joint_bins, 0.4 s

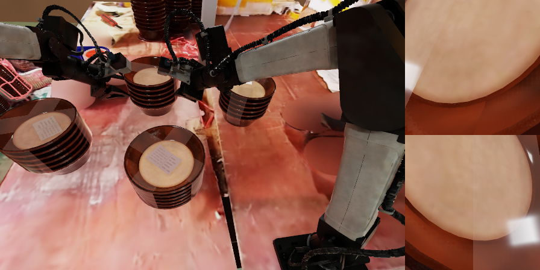R joints 26 115 78 0 -13 -52, 477 -31 107, 59 54 -60, 80 -27 54, 59. L joints -7 123 93 -28 41 77, 496 140 95, 32 -70 -64, -92 -6 -39, 60. Camera -15 -14 465, 62 -14 -78, -13 -99 7

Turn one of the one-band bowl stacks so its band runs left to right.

117 164 191 78 93 91 158 124 107 87 172 102 88 159
